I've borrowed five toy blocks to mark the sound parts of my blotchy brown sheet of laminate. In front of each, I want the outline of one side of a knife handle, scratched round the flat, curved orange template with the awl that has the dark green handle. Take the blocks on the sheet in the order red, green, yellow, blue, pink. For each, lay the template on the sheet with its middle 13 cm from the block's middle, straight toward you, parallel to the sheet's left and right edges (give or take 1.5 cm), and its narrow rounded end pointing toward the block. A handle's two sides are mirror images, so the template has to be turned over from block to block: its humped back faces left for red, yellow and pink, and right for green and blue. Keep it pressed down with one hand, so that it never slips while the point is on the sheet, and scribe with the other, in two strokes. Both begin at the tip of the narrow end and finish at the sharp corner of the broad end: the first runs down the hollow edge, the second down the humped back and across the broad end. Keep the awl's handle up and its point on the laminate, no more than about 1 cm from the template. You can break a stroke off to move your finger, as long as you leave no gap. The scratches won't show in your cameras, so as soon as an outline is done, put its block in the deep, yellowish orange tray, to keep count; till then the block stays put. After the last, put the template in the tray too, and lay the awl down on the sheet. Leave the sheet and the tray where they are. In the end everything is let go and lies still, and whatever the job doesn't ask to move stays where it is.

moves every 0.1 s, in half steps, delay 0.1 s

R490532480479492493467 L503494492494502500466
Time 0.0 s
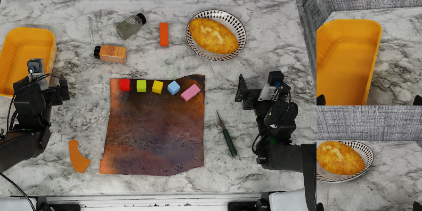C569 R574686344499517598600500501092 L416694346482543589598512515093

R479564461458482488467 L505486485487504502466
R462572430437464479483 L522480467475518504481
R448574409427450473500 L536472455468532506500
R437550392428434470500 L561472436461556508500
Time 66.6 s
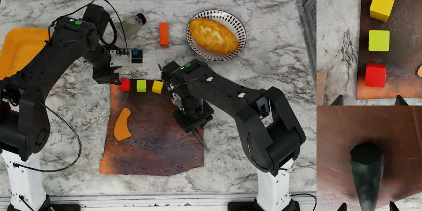C569 R530712309516595473586500551043 L472697348537593503503502400057

R504444495499498497500 L518566498503514499500
R508440490495500496500 L517586487497514503500
R504436495499500497500 L511590479490510505500
R499436504504498501500 L506582477488506504500
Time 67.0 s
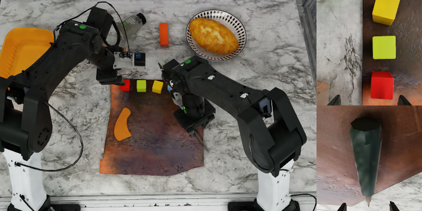C569 R531708308518594470586500551043 L474701350539592505499506400060

R489444515511498506500 L499562477488504504500
R485456520514498509500 L496550475488502504500
R488470517512498508500 L495540477491502503500
R491478514509500505500 L495536477491502503500
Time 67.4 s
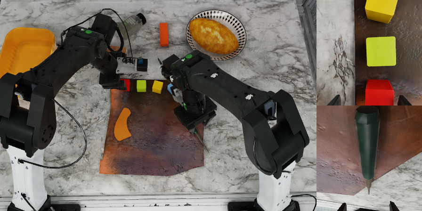C569 R531702308518594470586500551043 L475707349538592502497503400060

R492478512509500505500 L495534477491502503500
R492478512509498505500 L496530480491502503500
R492480512509498505500 L496530480491502503500
R492480512509500505500 L496530480491502503500
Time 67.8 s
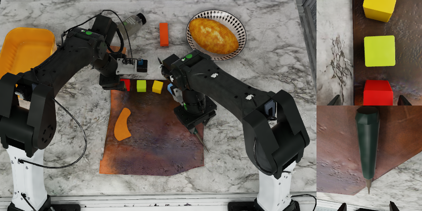C569 R531702308518594471586500551043 L475708348538592502497503400060

R492480510509500505500 L498528482492502504500
R496486507505500504500 L498522487495502503500
R497494503 L500510494
hold
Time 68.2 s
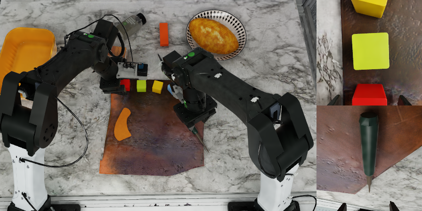C569 R530699310515595474586500551043 L475712346537593498496499400060

hold
hold
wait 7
R500504500501500498510 L499498502500500500460
R500502500501500498510 L499498502500500500460
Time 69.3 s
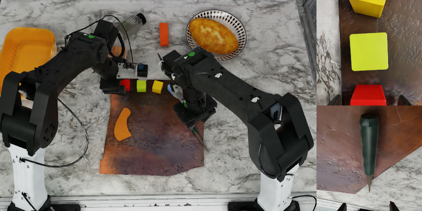C569 R530699310515595474586500551045 L475712346537593498496500400052

R502502501501500498506 L499498502500500500460
L499498502500500500472
L499498502500500500472
L499498502500500500472
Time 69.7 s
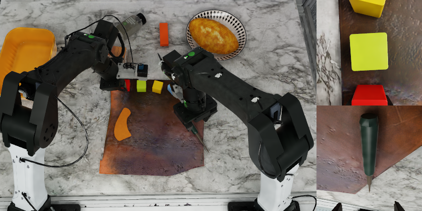C569 R530699310515595474586500551053 L475712346537593498496500400029

hold
hold
L499498496
L498498493496500501490
R495500509505510497500 L498470493497498501490
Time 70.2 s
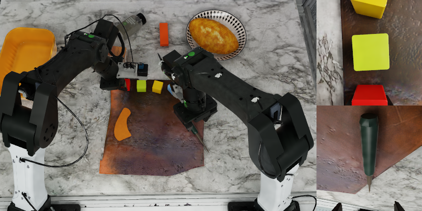C569 R530699310515595474586500551053 L475712346537593498496500400029

R490496516512518496500 L497440495
R469496523525540487500 L485420499499488502490
R450494530538556481500 L470406502499478504490
R409494533554572478500 L434398520501454504490
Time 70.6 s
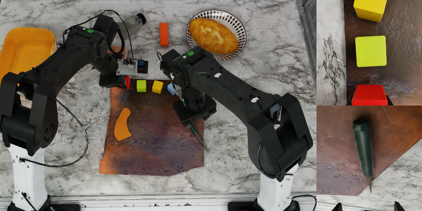C569 R528698311516596478591494541053 L475707346536593497497498400029

R382496536566584480500 L399390544504432506490
R362494540573588489500 L353398569508410507490
R358494541575588496500 L325410581508396507490
R360492542574584506500 L316442577502392507490
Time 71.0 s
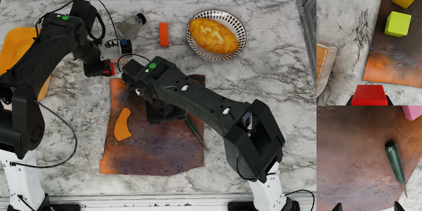C569 R508697314522598499597478506053 L460695353534594508527498404029

R362492540571580513500 L315464575497392508490
R381498528560566516500 L318472572499392504490
R396504520552554515500 L320482571499392502490
R426506513536534512500 L321498569502394501490
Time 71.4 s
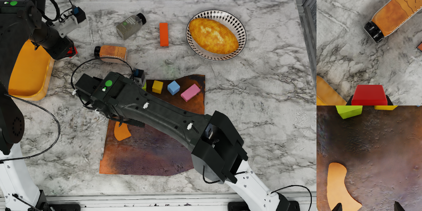C569 R484698317518596523594490469053 L431688365524594524573499431029

R443504513525518508500 L320502572504394501490
R469498511513506504500 L332506579512406502490
R482496511508500503500 L343508584518418502490
R497496509 L380538569518442504490
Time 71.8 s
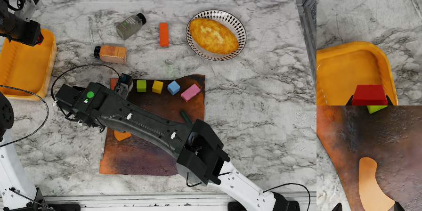C569 R474699317515594531592499460053 L405689377510593534596499473029

R501498509 L409562558517462506490
R499500508 L448582535513480506490
R499502508 L474594521509492505490
R499502508 L484588505503496505490
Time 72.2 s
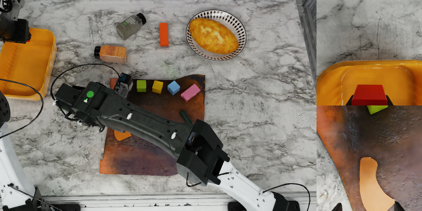C569 R474698317515594531592499460053 L394699382504592539600500490029

R499502508 L485574499499496504490
R499500508 L486548497499496504490
R497500508 L487532494499496504490
R496500505 L487518496
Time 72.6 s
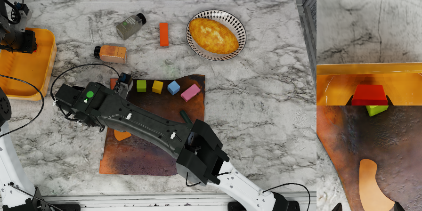C569 R474699317516593532592498460053 L394710381505593536600498490029

R497500503 L486512497501496504490
L485508501503496505490
L485508501503496505490
L485508501503496505490
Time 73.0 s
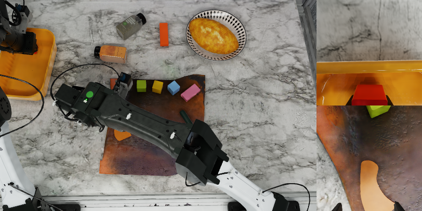C569 R474699318516593533592499460053 L394711380505594535600498490029

L485508499503496505490
L487504500501496504490
L487500502
L491498501
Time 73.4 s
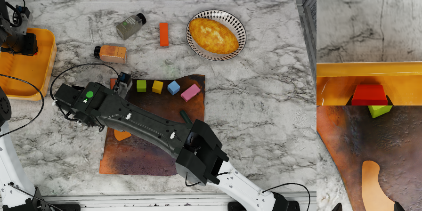C569 R473699318515593533592499460053 L394713380504594535600499491029

L493498502
hold
hold
hold
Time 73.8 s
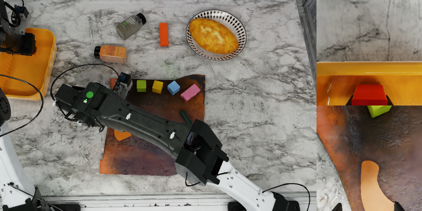C569 R473699318516593533592499460053 L392713380502594535600501492029

R498496499
R487488508506498508500 L502498501501500498514
R473482516509496518500 L502498501501500498512
R472502522511496518500 L503490499501500498511
R473510525511496518500 L503484499
R482528521506496513500 L504456493
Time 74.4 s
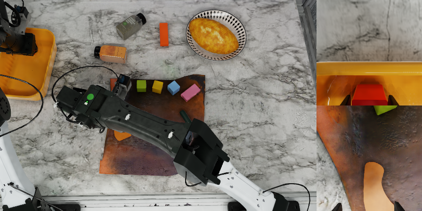C569 R472703319514593534593500462053 L392713380502594535600501492038

R492546518504498508500 L506430487499500497500
R501542515501500503500 L506402483497500497500
R507536511500502500500 L506380481497500497500
R504520508500500500500 L506392483496500499500
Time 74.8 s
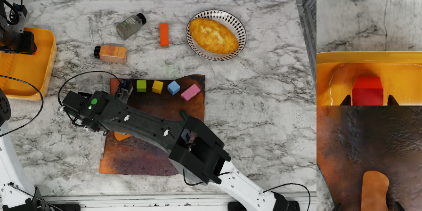C569 R473712320513593534593500463053 L393708379503595533600500492038

R508518503499500497500 L507416479494500498500
R506512502 L504430493501500498500
R508512501 L499434508508500501500
R508512501 L499448510508500501500
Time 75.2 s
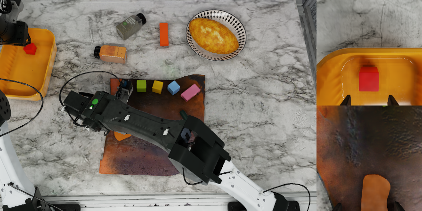C569 R473713320513593535593500463053 L392697380503594533600500492038

R508512501 L501466504
R508512501 L504482495
R508512501 L504488493
R508512501 L504488495
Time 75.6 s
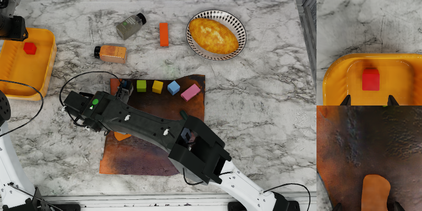C569 R473713320513593535593501464053 L392694381502593535600501492038

R508512501 L503486497
R506512500 L502486501
R506512500 L501486503
R506512500 L501488503
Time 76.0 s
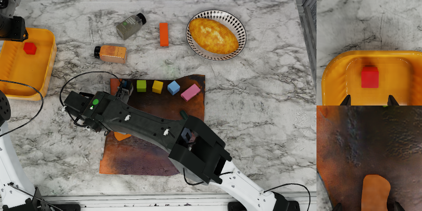C569 R473713320513593535593501464053 L392693380502594535600500492038

R506512500 L502492501
R506512500 L502494501
R506510500 L502494501
R506510500 L500494500
R506510500 L500494500
R506510500 L500494500
R506510500 L500496500
R506510500 L500496500
R506510500 L500496500
R506510500 L500496500
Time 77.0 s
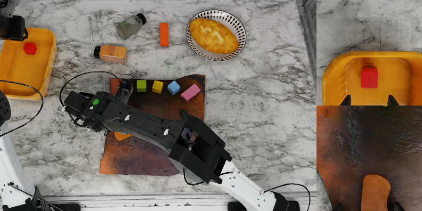C569 R473713320513593535593501464053 L393693381503594535600500492038

R506510500
R506510500
R506510500
R506510500 L500504500
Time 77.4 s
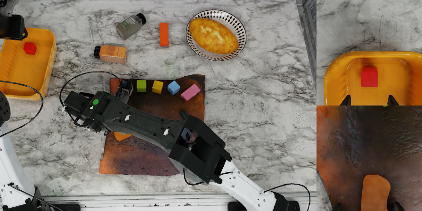C569 R473713320513593535593501464053 L392691381503593536600500492038

R506510500 L500504500
R506510500497502497460 L505474523518496498540
R506512500497502497460 L511444544534492492540
R508512496497502497465 L540420549554488478528
R509512492496500494472 L569404553569484464508
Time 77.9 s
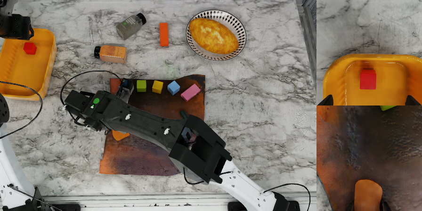C569 R473713321513593535593501463029 L393691381503592539600499494076

R502488494496500499472 L616404518570486441505
R496466494497500503472 L645402500573488427500
R484446497495502515490 L673410476563498418500
R469426498494504530490 L682414462556504413500
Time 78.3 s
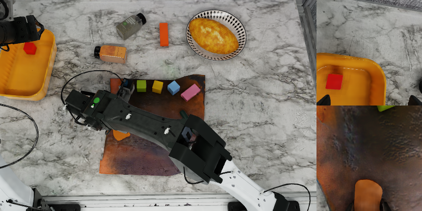C569 R474712321514593534593500463029 L408681377520574564596472502082

R447396512496508562490 L678414454548512413500
R432366526497512592490 L672418446540518412500
R442336542499516618490 L670418441534528412500
R445310557503516636490 L668418434529534415500
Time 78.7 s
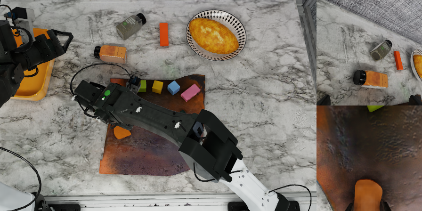C569 R476709322500596526589512457029 L436674364548547574576435492082

R465304560508510640490 L665434431517542417500
R477302558515504638490 L662448426508548420500
R492302550524492635490 L657450422501554427500
R502294545534484632490 L654456419496556431500
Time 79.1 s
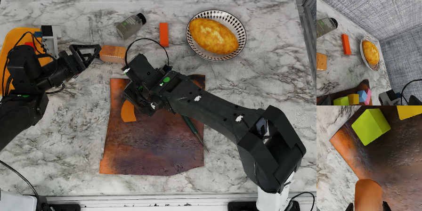C569 R483697328460588526569547444029 L458670353572522566546413479082

R517290537547476625490 L651468428492556442500
R527284532557470618490 L646474435489556450500
R536306525564464604490 L628498452488544466500
R544330519569462591490 L610518467486532478500
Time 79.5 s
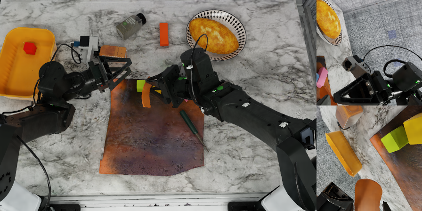C569 R497684336422552533530579447029 L485667339593500538508403479082

R547356518564466572490 L578518488493518489500
R547378518561470556490 L554518503499508497500
R533420520543482535490 L528512511
R525456521525492521490 L516510514
